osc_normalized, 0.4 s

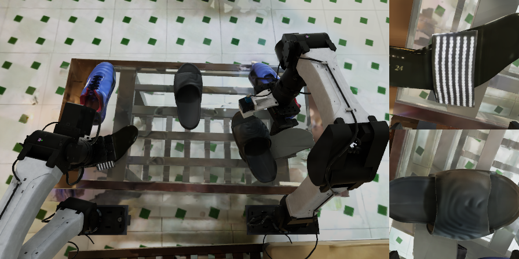R 268 -220 140, -29 21 -94, 93 30 -22, 94. L 172 253 108, 19 3 -98, 24 -97 2, 86. Camera -7 -10 850, 32 -1 -95, 0 -100 1

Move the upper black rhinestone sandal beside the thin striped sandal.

[0.000, 0.000, 0.000, 0.000, 0.000, 0.000, -1.00, 0.000, 0.002, -0.004, -0.002, -0.007, -0.008, -0.82]
